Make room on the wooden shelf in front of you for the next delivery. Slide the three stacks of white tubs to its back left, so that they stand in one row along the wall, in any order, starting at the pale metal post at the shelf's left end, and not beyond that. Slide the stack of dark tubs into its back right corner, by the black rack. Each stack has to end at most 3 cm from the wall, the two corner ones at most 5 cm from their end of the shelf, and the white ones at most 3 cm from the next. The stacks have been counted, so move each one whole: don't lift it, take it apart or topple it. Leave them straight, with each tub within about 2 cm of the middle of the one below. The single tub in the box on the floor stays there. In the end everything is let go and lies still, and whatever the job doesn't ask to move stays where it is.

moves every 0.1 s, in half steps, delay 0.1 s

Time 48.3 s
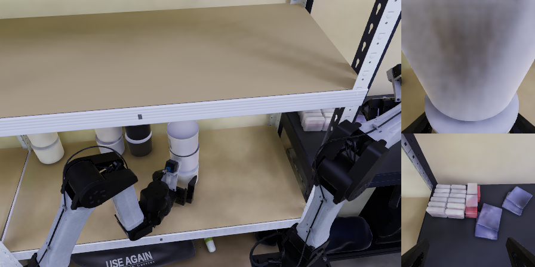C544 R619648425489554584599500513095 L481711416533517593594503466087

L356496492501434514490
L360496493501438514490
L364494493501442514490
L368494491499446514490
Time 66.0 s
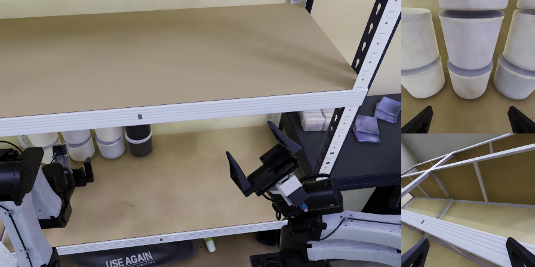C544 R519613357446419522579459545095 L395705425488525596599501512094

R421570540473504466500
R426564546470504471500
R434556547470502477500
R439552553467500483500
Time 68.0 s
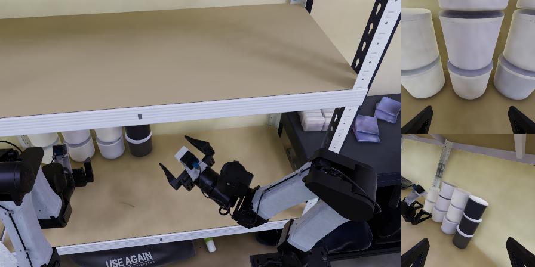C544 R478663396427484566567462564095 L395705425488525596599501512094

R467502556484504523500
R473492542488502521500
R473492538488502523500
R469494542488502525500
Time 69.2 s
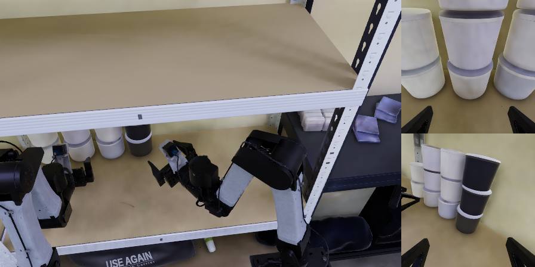C544 R468686416434502575573478564095 L395705425488525596599501512094

R462526553488504519500
R469516542491502517500
R469516540490502519500
R466524543488502519500
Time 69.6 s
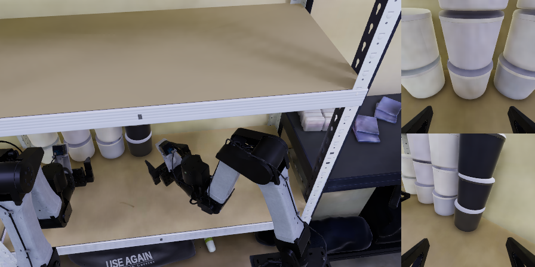C544 R464694423437507577576484563095 L395705425488525596599501512094

R464538549487502517500
R471530540489502515500
R473524532491500513500
R472520528491498513500
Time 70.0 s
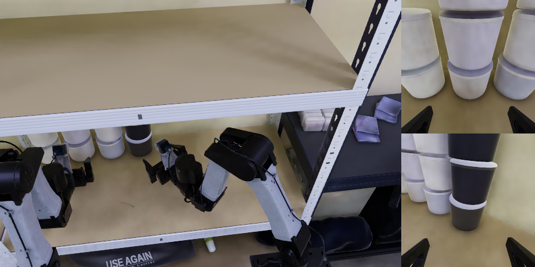C544 R461701429439509579578490561095 L395705425488525596599501512094

R472522528491498511500
R476522526491500511500
R476520520493498509500
R479510514495498510500
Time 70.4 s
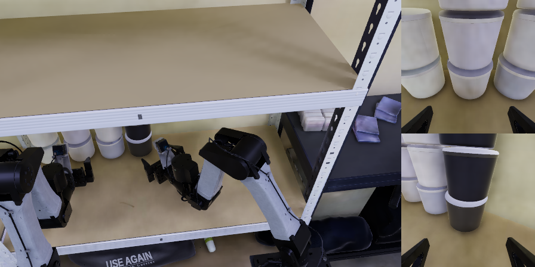C544 R459706433441511580580494560095 L395705425488525596599501512094

R483508515495498508500
R483508515495498508500
R481510516495498510500
R481514516495498508500
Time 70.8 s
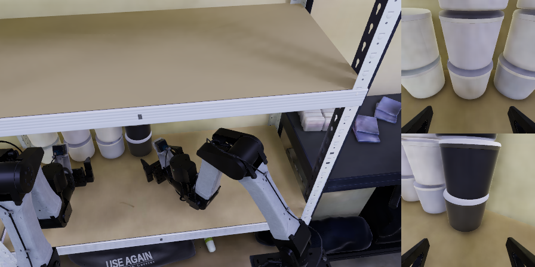C544 R458707434441512580580495560095 L395705425488525596599501512094

R483514515495498508500
R485506513495498508500
R485502509497496508500
R485498507497496508500
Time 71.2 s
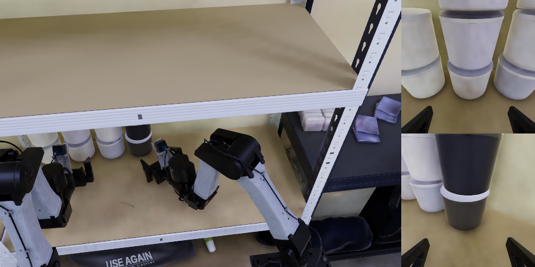C544 R458709435442513580580496559095 L395705425488525596599501512094

R485498507497496508500
R483498507497496508500
R483496507499496508500
R488498505500496506500
R492500499
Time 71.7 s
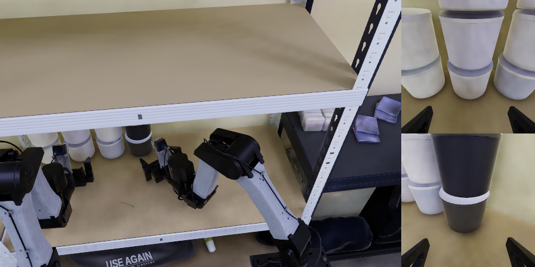C544 R457709436441513580581498559095 L395705425488525596599501512094

R494498498
R494496498
R496496500
R498496500
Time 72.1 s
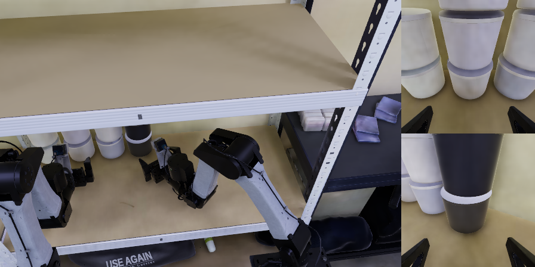C544 R456710436440513579580499560095 L395705425488525596599501512094

hold
R500496500
hold
R500496500
R500496500
hold
R500496500
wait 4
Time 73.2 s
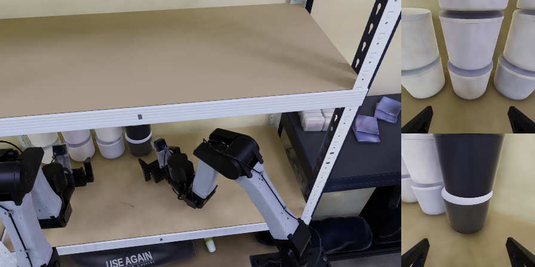C544 R456709436440512579580499561095 L395705425488525596599501512094

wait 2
R496500506
R491500511
R480504526
R473512538
R468520548
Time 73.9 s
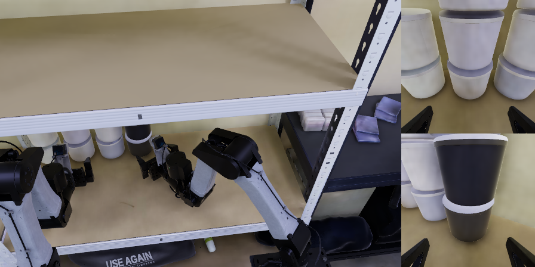C544 R453707439440508580580500560095 L395705425488525596599501512094

R468530544493500491500
R473534538493498489500
R482536521491498489500
R487536517491498489500
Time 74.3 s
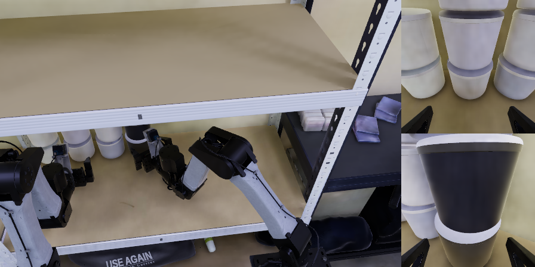C544 R448707446441506580580501560095 L395705425488525596599501512094

R489532515491498489500
R486528519493498489500
R489526517493498489500
R491528515493498489500
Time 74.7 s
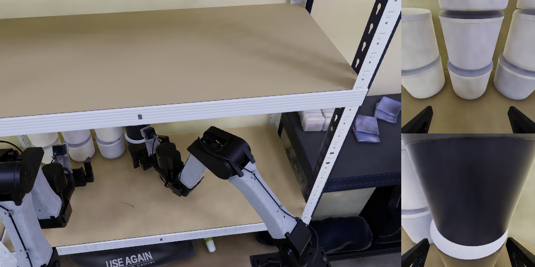C544 R446707449441507580580501560095 L395705425488525596599501512094

R493530511493498489500
R493530511493498489500
R493530513493498491500
R495528512493498491500
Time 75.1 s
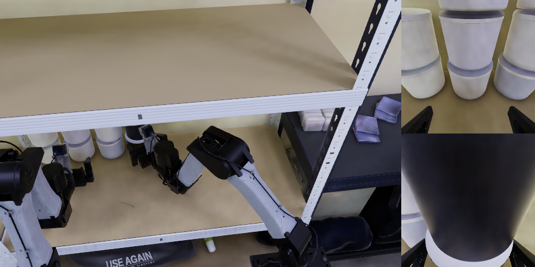C544 R444708451440507580580501560095 L395705425488525596599501512094

R497528508493498491500
R500528502493498489500
R500526502493498491500
R500526502493498491500
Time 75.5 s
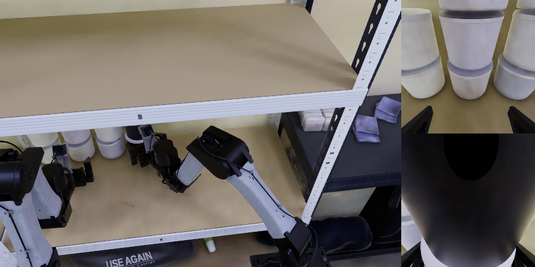C544 R444708451441508580580500560095 L395705425488525596599501512094

R500524500495498492500
R500520500495498494500
R500516500497498494500
R500508500
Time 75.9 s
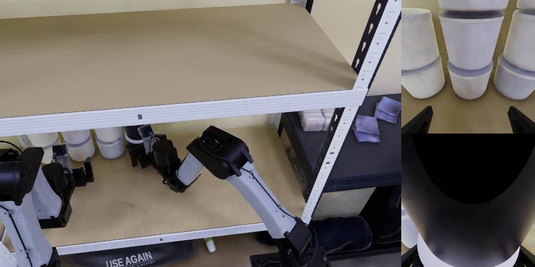C544 R444711451440512579580500560095 L395705425488525596599501512094

hold
hold
hold
R500498500500500500493
R500498500500500500493
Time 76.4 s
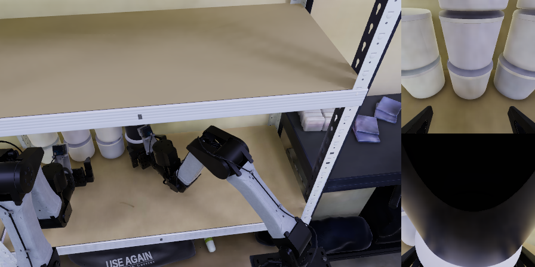C544 R444711451440512579580499561092 L395705425488525596599501512094

R500498500500500500486
R500498500500500500486
R498498500500500500486
R498498500500500500493
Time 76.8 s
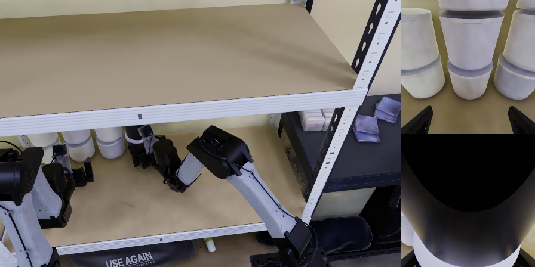C544 R444711452440512579580499560087 L395705425488525596599501512094

R498498500500500500493
R508496499504504496493
R516494499507508493490
R540494499507520491490
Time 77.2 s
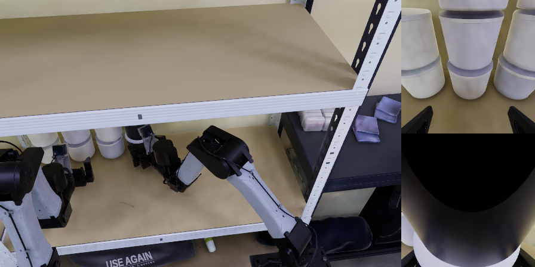C544 R444711452440512579580499560087 L395705425488525596599501512094

R562494497509532487490
R591494497509544487490
R612494501507556487490
R626496508505562488490
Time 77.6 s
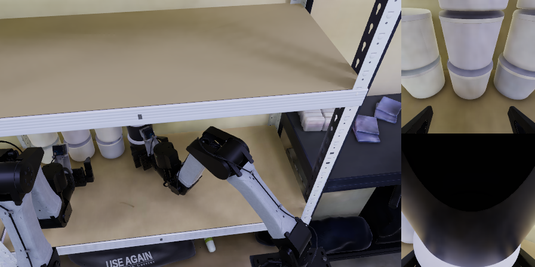C544 R449711450447512584585497553087 L395705425488525596599501512094

R635498515503566488490
R647498520503570488490
R657500523503574488490
R662500525503574488490
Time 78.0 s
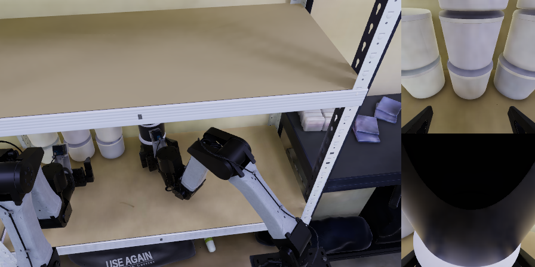C544 R459711450464511593593498537087 L395705425488525596599501512094

R666500526501572486490
R645500524501560484490
R645500524499558484490
R647500522499558484490
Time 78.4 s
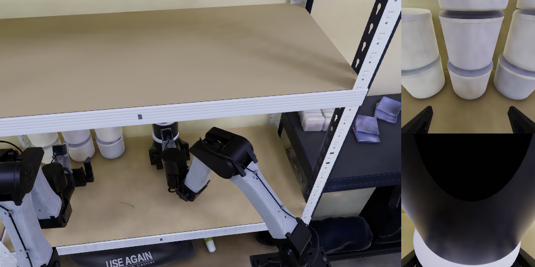C544 R469711452479510597598499522087 L395705425488525596599501512094

R653500520499558484490
R657500521497560484490
R659500519497560484490
R657500517497558484490
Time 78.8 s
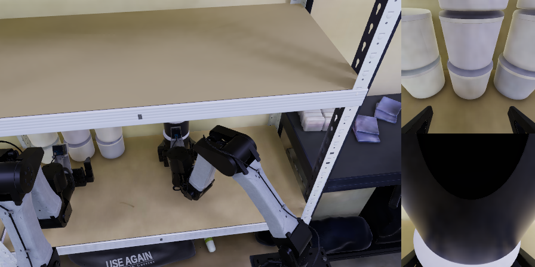C544 R478711454489510599599499511087 L395705425488525596599501512094

R655500513497554484490
R654500511497552484490
R652498508497550486490
R650500506495550484490
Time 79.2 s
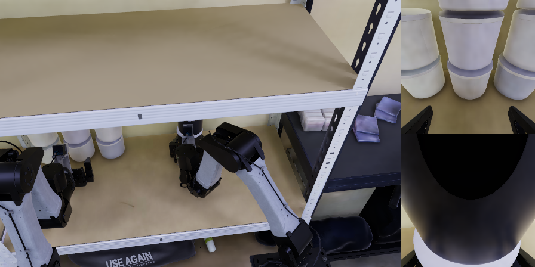C544 R489711457501510599600499500087 L395705425488525596599501512094

R648500504495548486490
R646500502495546486490
R645498498495546486490
R643498498495544486490
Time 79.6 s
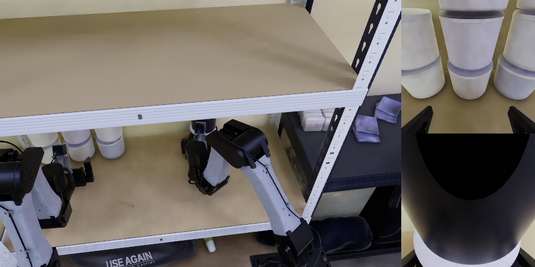C544 R502711460511510599599498489087 L395705425488525596599501512094

R641500495495544486490
R639500493495544486490
R639498493493542485490
R637498493493542485490
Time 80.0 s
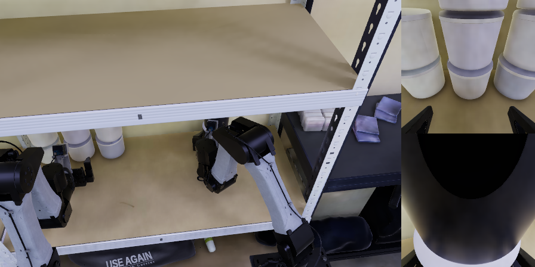C544 R512711462518510598598498482087 L395705425488525596599501512094

R637498493493540485490
R635498495493540485490
R631500495493538487490
R629500496493536487490
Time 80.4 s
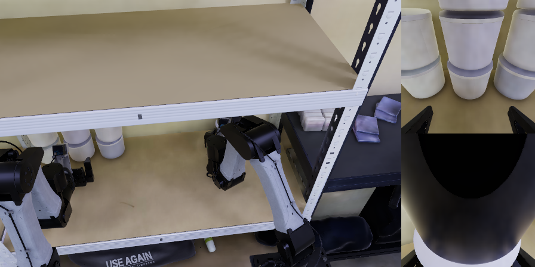C544 R525711465527510596596498473087 L395705425488525596599501512094

R625500496493534487490
R619500498493532489490
R595500490493526489490
R587500491493524489490
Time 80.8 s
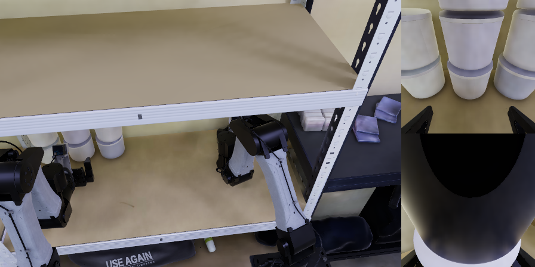C544 R535711468534510594594498466087 L395705425488525596599501512094

R579500490493522491490
R581500493493520491490
R575500490493520493490
R573500490495520494490
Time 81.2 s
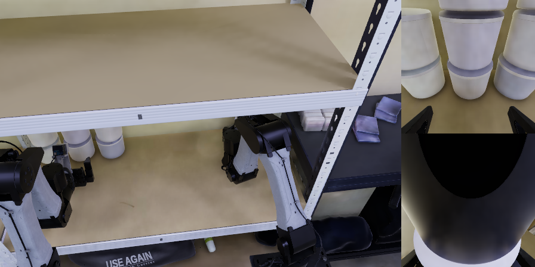C544 R541711470536510593593498464087 L395705425488525596599501512094

R567500487494520496490
R565500489496520498490
R565500489496520500490
R567500489498520500490
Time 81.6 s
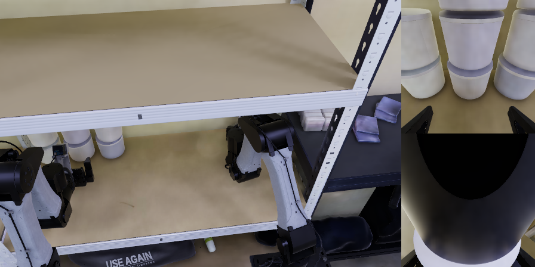C544 R544711471537510592593498463087 L395705425488525596599501512094

R569500492498520502490
R565500489498520502490
R559500489498520502490
R551500488498518502490
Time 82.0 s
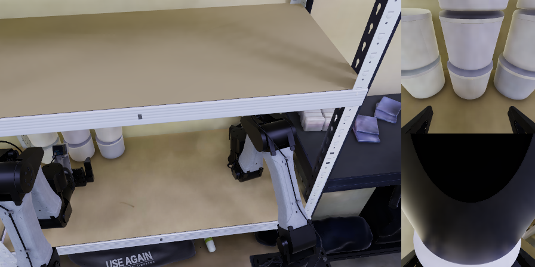C544 R546711471538510592592498462087 L395705425488525596599501512094

R549500488498518500490
R547500488498518500490
R547500488498518502490
R545500488498516500490
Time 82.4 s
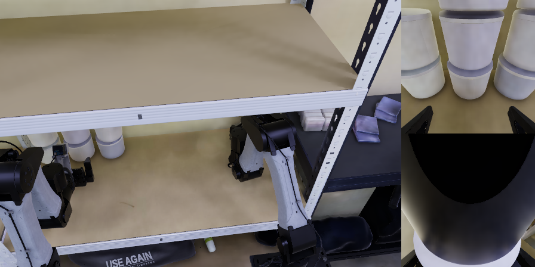C544 R547711471538510592592498462087 L395705425488525596599501512094

R545500488498516500490
R541500487498516500490
R539500487498516502490
R539500487498516502490
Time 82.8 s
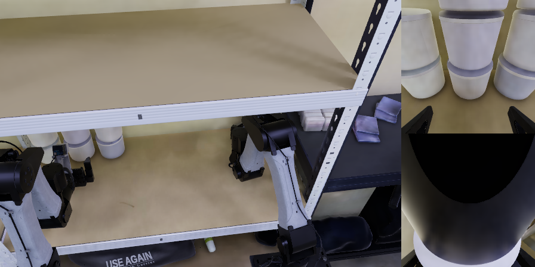C544 R548711471539510592592498461087 L395705425488525596599501512094

R537500487498516500490
R537500487498514500490
R535500487498514500490
R533500487498514500490
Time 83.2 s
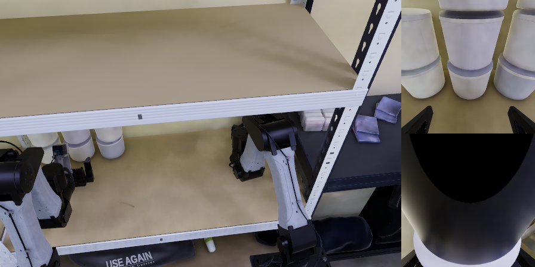C544 R549711471540510591592498460087 L395705425488525596599501512094

R527500486498512500490
R523500486498512500490
R519500486498510500490
R519500486498510500490
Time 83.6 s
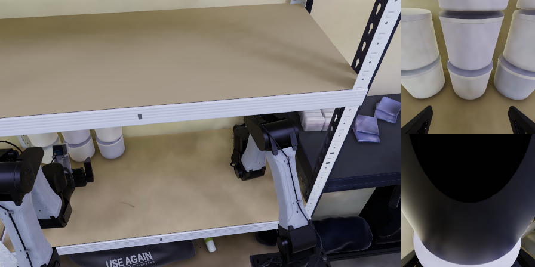C544 R550711471541511591591498459087 L395705425488525596599501512094

R515500487498510500490
R511500491500508500490
R504500494
hold
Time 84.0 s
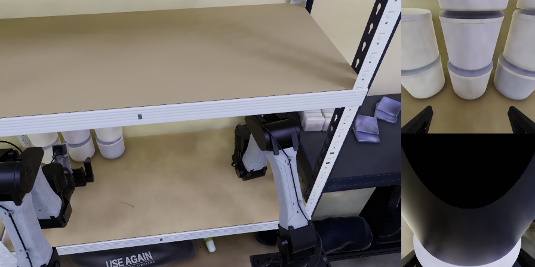C544 R553711470545512589589498455087 L395705425488525596599501512094

hold
hold
R496500500
R496500500
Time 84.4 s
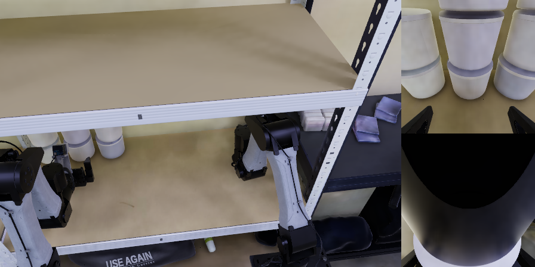C544 R553711470546512588589498454087 L395705425488525596599501512094

R498500500
R500500500
R506500498
R512500497
R514500499
R514500499
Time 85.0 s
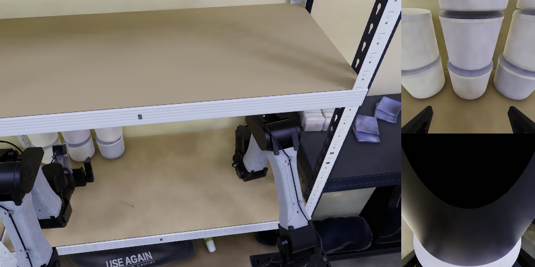C544 R554711469546511588589498453087 L395705425488525596599501512094

R516500501
R516500503
R514500505
R509500507500494500490
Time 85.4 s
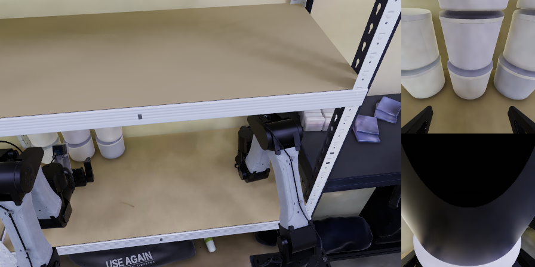C544 R557711468547511587588498452087 L395705425488525596599501512094

R503498508500492500490
R501498508500492500490
R497500510500492500490
R497500510500492500490
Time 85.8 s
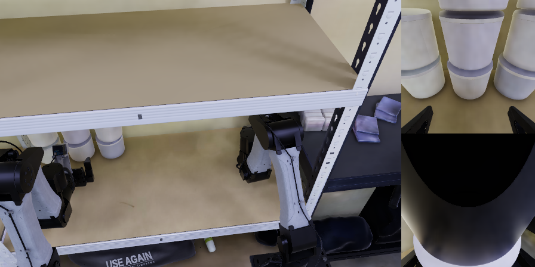C544 R558711467548511587588498452087 L395705425488525596599501512094

R497498510500492500490
R495498510500492500490
R495498510500494500490
R495498510500494500490
R495498510500494500490
R493498511500494500490
R489500513500494500490
R483500517500494500490
R476498518500494500490
R476498520500494500490
R470498524500494500490
R466498525500494500490
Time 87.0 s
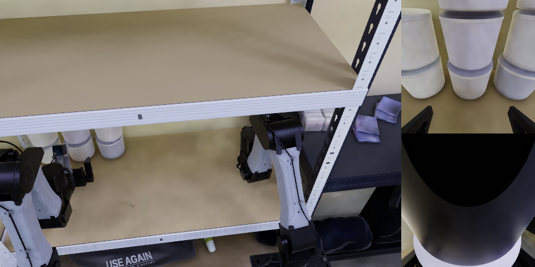C544 R558711467547511587588498452087 L395705425488525596599501512094

R462498527500494500490
R458500527500492500490
R456500526502490500490
R456500524502490500490
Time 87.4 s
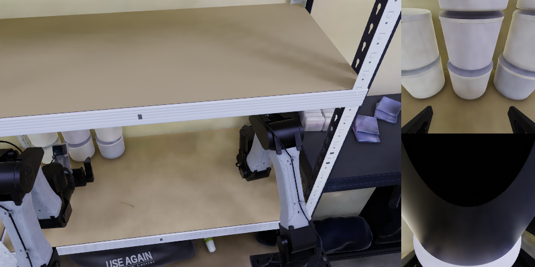C544 R558711468549512586587498450087 L395705425488525596599501512094

R456500524502488502490
R456500524502488502490
R456500524502488502490
R456500524502488500490
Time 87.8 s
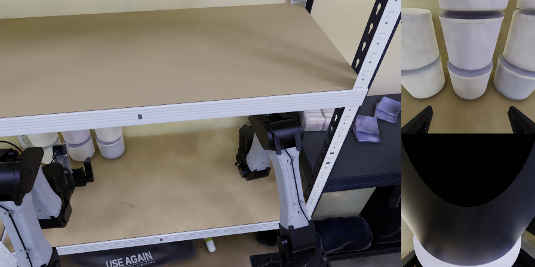C544 R558711469551512585586497449087 L395705425488525596599501512094

R462500521502488500490
R465500515502486500490
R467498511502486502490
R467498511502486502490
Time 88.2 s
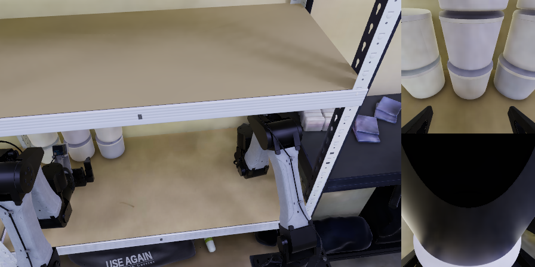C544 R558711470552512585585497448087 L395705425488525596599501512094

R469498512502486502490
R471500510502486500490
R475500508502488500490
R482498505500490500490
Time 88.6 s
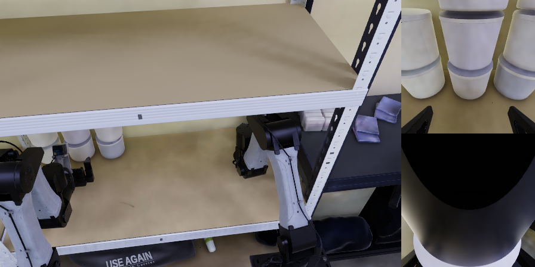C544 R556711471550511586587498450087 L395705425488525596599501512094

R486498503500492500490
R490498501
R494498500
hold
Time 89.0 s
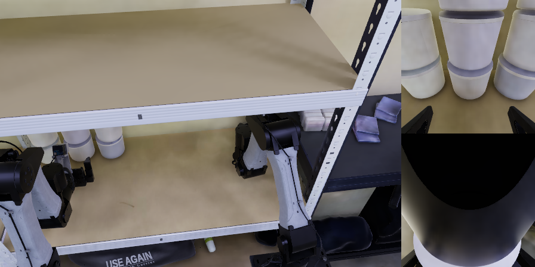C544 R554711472546511588589498454087 L395705425488525596599501512094

R502500496
R504500496
R504500496
R504500496
R504500496
R504500496
R504500496
R504500496
R504500496500502500514
R504500496500502500508
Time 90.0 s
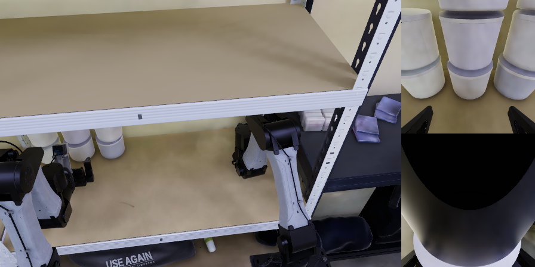C544 R554711472546512588589498454087 L395705425488525596599501512094

R504500496500502500506
R510500497
R508500497
R508500497
R505496486
R498492478
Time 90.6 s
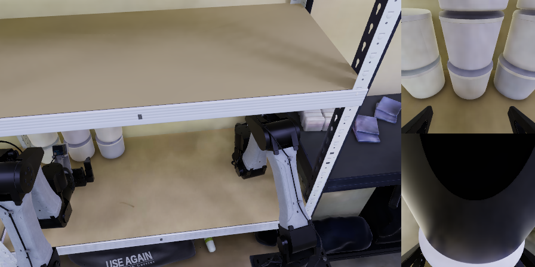C544 R553712471545512589589498455094 L395705425488525596599501512094

R488486455
R484474445506506502500
R490464451510508503500
R501460458512514503500
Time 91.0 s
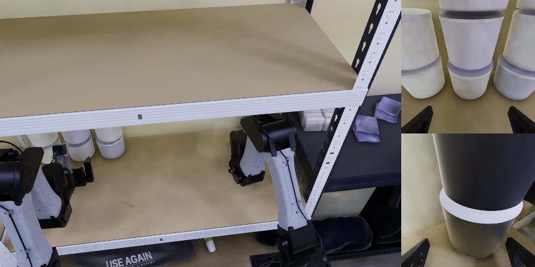C544 R545714463538515591592494462094 L395705425488525596599501512094

R511460463512518505500
R515462461510520505500
R517464465512520505500
R518466471512520505500
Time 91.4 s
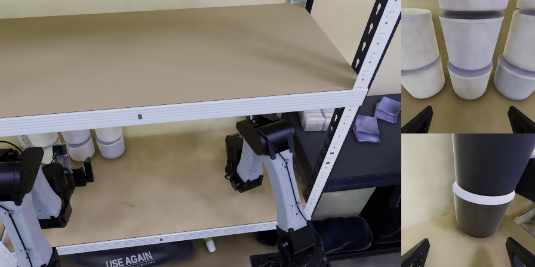C544 R542712458538515591592494462094 L395705425488525596599501512094

R522472476510520505500
R524470478510520505500
R524468480511520507500
R522468480511520507500
